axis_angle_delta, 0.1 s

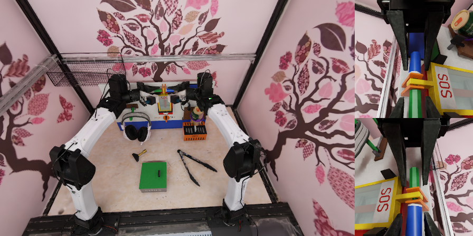R 494 -53 379, 46 87 -17, 35 -1 94, 27. L 492 13 380, 46 -87 -16, -33 0 -94, 24. Camera -73 -51 817, 66 -4 -75, -5 -100 1

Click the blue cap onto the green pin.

right position: -2.1 -2.8 0.6; rotation: 0.02 -0.21 0.98 0.5; gripper: 2.9
left position: -2.0 2.8 0.6; rotation: -0.02 0.04 -1.00 0.3; gripper: 2.6
